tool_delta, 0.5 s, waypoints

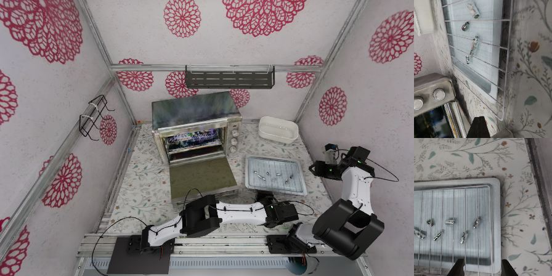R 497 718 405, -8 82 56, 97 18 -13, 37. L 242 801 324, 9 59 80, -11 81 -58, 0. Camera 886, -1 77 64, 100 1 0

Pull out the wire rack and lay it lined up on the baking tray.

R500500500500500500501 L506528522507498497514
